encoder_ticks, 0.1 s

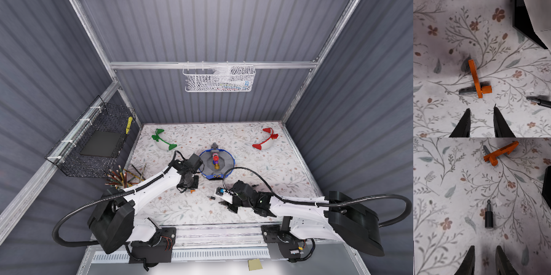R joints 57 77 23 8 -11 -11, 145 -19 32, 21 68 -70, 95 -30 -1, 24. L joints -38 84 55 -53 0 -33, 211 140 65, 11 -7 -99, -9 -99 6, 24. Camera -59 56 792, 64 -1 -77, -2 -100 -1
2691,2924,2308,2133,1926,1924,24,1612,3008,2674,1443,2049,1674,24

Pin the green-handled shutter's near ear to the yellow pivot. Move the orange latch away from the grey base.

2695,2916,2309,2194,1928,1951,24,1628,2993,2654,1483,2034,1619,24
